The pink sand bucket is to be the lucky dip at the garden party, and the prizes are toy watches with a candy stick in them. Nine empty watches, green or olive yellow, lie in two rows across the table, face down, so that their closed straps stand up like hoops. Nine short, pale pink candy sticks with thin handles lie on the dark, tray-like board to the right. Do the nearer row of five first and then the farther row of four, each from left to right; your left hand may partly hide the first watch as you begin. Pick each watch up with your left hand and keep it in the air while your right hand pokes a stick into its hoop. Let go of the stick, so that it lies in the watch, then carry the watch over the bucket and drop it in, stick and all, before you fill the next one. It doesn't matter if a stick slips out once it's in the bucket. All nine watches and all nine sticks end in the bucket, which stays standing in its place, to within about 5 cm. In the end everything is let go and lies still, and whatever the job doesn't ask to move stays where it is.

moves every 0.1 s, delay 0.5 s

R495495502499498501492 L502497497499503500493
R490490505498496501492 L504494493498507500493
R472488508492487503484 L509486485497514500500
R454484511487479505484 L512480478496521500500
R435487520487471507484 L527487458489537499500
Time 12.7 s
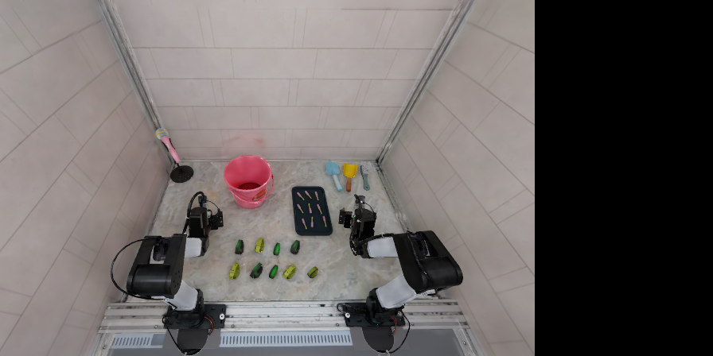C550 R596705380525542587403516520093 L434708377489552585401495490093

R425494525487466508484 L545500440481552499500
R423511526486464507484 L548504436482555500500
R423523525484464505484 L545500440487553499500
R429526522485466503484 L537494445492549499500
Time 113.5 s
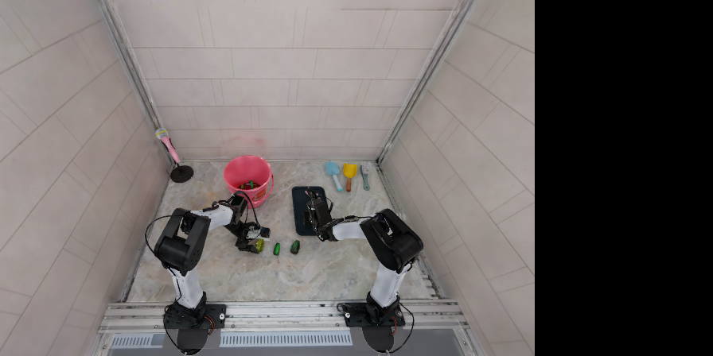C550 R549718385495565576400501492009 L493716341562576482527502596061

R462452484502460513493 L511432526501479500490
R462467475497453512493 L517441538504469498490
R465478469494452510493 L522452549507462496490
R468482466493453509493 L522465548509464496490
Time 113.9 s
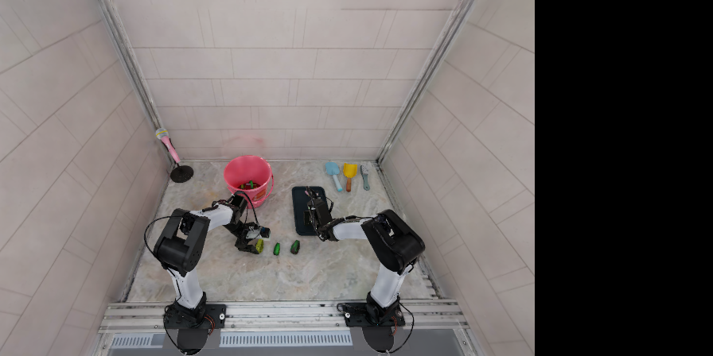C550 R548714385492565576400499491009 L493712341561576480527503596060

R470478466493454509493 L521469547511467496490
R470469470495455510493 L517473540511473497490
R472464471495455511493 L514474534510478497490
R474468468493455510493 L511477525509485497490
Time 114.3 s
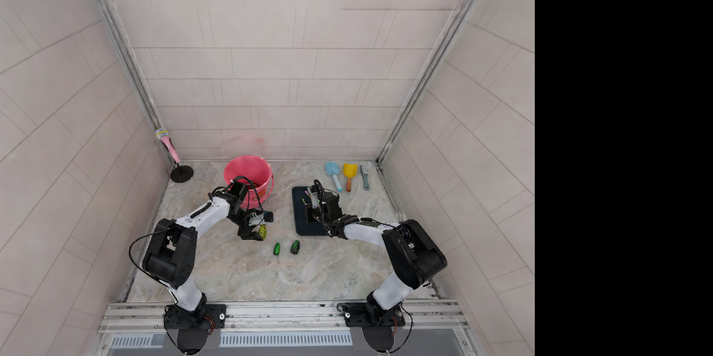C550 R540705379456565563413486453009 L499694350564577500502498600060

R478475465490456508493 L510477520509490497490
R481480462488457506493 L507478517509494496490
R483478462488458505493 L506478515508495496490
R485476467489461504493 L505478515508496496490
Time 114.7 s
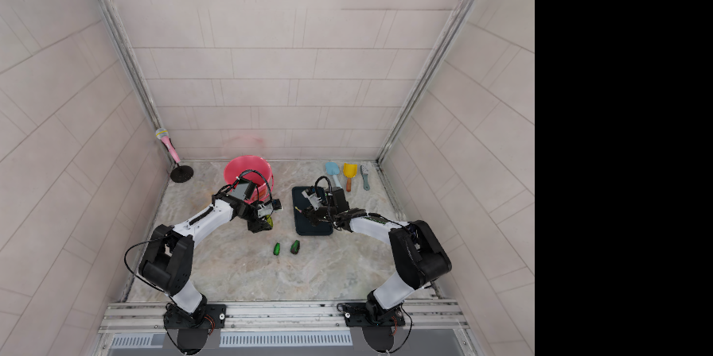C550 R535699373434565538435477427009 L503692357562577517481494598060

R486476471490465504493 L504478514508497496490
R488480476491472503493 L505478513508498496490
R488483479492476503493 L505478513508498496490
R488486485494483503493 L504479512508498496490
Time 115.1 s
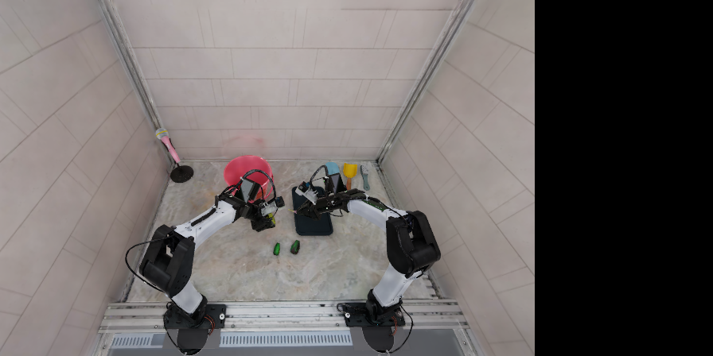C550 R528692368423563499474467409009 L505692359560577521475493597060

R488487492497489503493 L503484509506498497490
R492489492497494503493 L502491505503499498490
R494489493497497503493 L501498502
R496491493497498503493
